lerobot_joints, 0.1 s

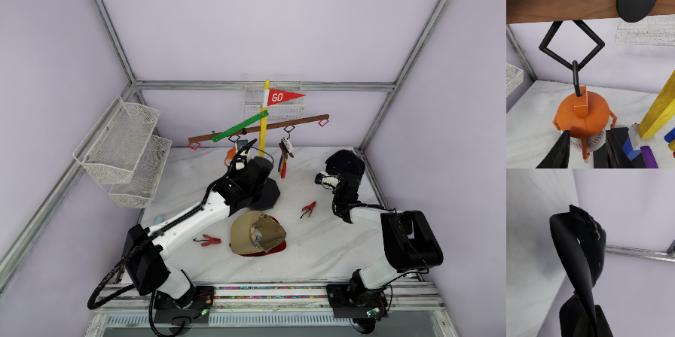R joints 5 91 37 34 27 -82, 435 -340 147, 88 -38 -30, 28 -9 95, 4. L joints -46 86 78 -23 -57 -24, 372 111 318, 93 22 -30, 22 -98 -5, 34. Camera -130 74 885, 64 -2 -77, -1 -100 1
{"right_j1.pos": 5.0, "right_j2.pos": 90.6, "right_j3.pos": 37.1, "right_j4.pos": 34.5, "right_j5.pos": 27.3, "right_j6.pos": -81.9, "right_grip.pos": 4, "left_j1.pos": -46.5, "left_j2.pos": 86.0, "left_j3.pos": 77.8, "left_j4.pos": -23.4, "left_j5.pos": -56.6, "left_j6.pos": -23.9, "left_grip.pos": 37}

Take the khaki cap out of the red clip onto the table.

{"right_j1.pos": 5.0, "right_j2.pos": 90.6, "right_j3.pos": 37.1, "right_j4.pos": 34.5, "right_j5.pos": 27.3, "right_j6.pos": -81.9, "right_grip.pos": 0, "left_j1.pos": -48.1, "left_j2.pos": 84.5, "left_j3.pos": 79.2, "left_j4.pos": -23.8, "left_j5.pos": -60.4, "left_j6.pos": -27.0, "left_grip.pos": 37}
